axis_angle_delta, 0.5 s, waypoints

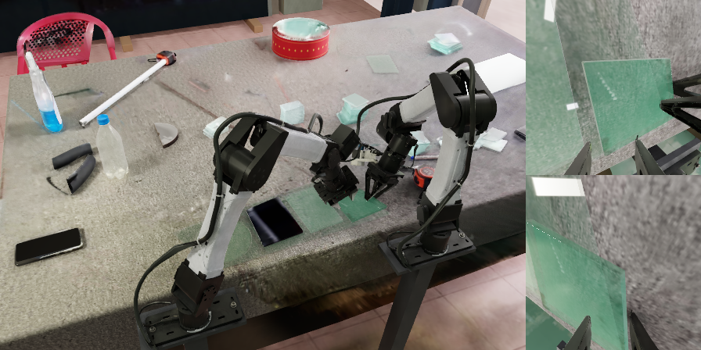R 209 -251 21, -11 45 -88, 27 -84 -47, 31. L 190 -154 47, 7 -44 -89, 1 -90 44, 34. Camera -571 351 891, 72 -26 -65, -34 -94 0

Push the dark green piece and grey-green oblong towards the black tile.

right position: 1.0 -0.3 0.5; rotation: 0.14 -0.59 0.80 1.2; gripper: 3.0
left position: 0.5 0.6 1.9; rotation: -0.94 0.22 0.28 1.4; gripper: 3.3
